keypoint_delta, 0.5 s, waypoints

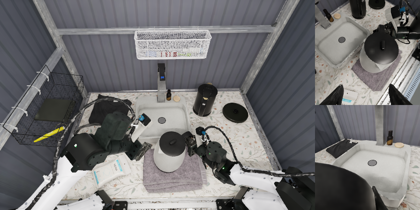R 139 734 414, -55 19 81, 84 13 53, 15. L -57 564 299, 53 71 46, 67 -1 -75, 69. Camera 888, -1 77 64, 100 1 0

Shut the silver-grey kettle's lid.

R500499501512498507488494492 L494480493515481510509479517
